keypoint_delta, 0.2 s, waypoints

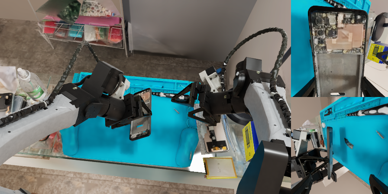R 108 611 295, -77 60 19, 59 80 -12, 92. L -19 651 283, 62 77 11, 77 -63 7, 71. Camera 753, 0 88 47, 100 0 0

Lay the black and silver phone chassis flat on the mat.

R487497500506393531432439544 L483467514524430493586446501
